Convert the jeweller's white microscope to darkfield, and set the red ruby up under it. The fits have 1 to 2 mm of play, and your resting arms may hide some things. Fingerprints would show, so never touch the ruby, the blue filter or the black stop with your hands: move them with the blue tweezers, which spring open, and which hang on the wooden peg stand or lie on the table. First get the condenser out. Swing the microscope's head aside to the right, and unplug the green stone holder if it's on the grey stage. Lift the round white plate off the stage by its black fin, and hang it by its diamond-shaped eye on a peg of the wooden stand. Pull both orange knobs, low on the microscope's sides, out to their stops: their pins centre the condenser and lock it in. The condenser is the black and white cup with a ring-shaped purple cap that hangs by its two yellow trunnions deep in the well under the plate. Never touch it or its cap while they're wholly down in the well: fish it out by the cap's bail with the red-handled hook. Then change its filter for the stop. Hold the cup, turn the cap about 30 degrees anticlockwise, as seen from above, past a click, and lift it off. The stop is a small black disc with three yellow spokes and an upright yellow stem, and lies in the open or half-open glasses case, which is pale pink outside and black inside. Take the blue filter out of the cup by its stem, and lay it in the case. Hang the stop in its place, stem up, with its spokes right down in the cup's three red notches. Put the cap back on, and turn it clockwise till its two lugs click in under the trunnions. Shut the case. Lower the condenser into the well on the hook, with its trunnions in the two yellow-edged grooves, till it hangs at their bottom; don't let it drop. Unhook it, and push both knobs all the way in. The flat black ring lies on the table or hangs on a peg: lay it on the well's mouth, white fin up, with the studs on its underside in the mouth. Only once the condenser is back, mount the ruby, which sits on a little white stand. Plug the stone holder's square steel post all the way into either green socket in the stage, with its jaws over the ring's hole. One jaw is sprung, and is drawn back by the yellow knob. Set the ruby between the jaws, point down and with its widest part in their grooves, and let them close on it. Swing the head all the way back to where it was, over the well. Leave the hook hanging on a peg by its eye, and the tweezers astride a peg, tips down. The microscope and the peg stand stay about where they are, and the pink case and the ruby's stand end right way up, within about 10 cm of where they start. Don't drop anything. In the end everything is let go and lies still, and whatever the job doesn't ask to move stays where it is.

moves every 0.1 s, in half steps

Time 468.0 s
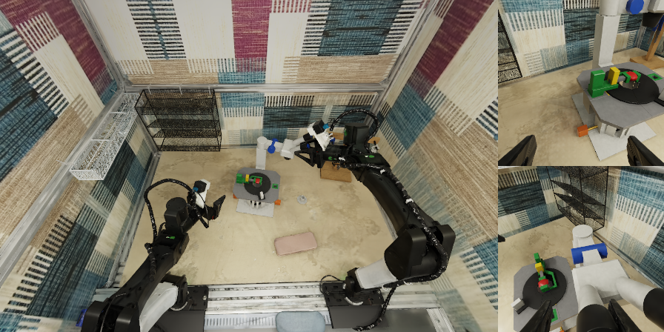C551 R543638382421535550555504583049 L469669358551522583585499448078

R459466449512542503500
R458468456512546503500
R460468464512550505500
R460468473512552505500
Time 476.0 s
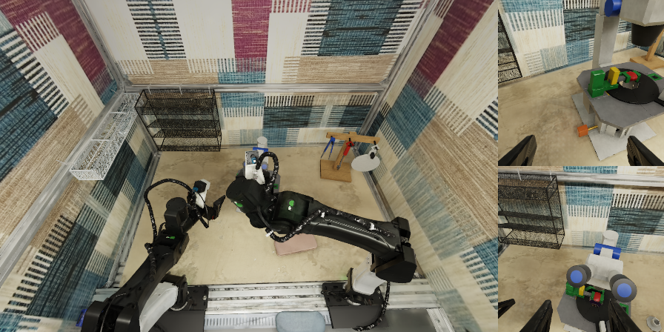C551 R501627351487531594599501514050 L469669358551522583585499448078

R496502502
R496502502
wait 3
R496502502
R498504501
R498504501
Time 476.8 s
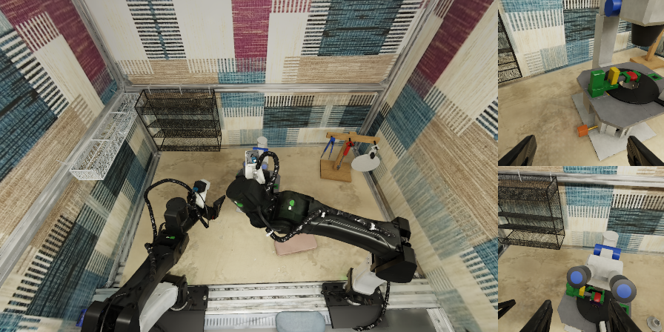C551 R501627351487531594599501514050 L469669358551522583585499448078

R498506501
R498506501
R498506501
R498504501
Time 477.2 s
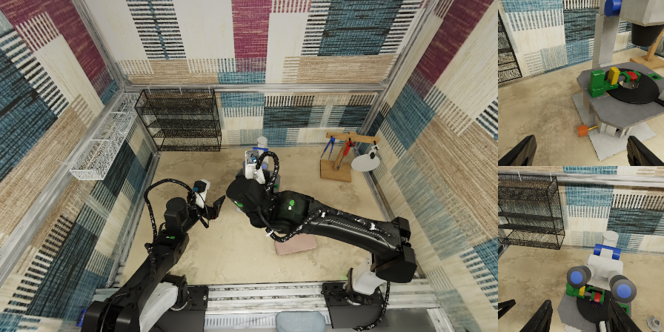C551 R501627351487531594599501514050 L469669358551522583585499448078

R497504499
R497504499
R497504499
R498504501
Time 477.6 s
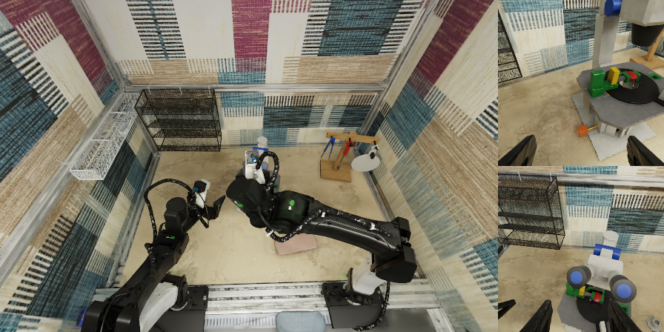C551 R501627351487531594599501514050 L469669358551522583585499448078

R498504501
R498504501
R497504499
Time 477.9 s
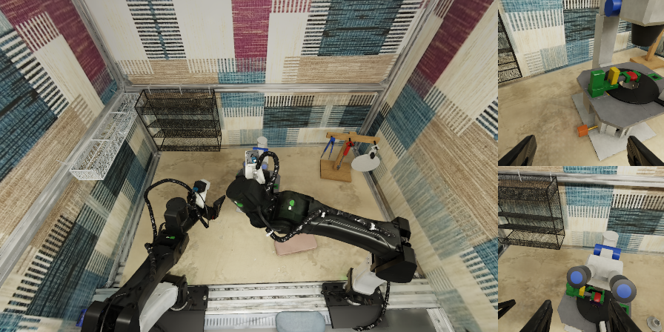C551 R501627351487531594599501514050 L469669358551522583585499448078

R497504499
R498504501
done
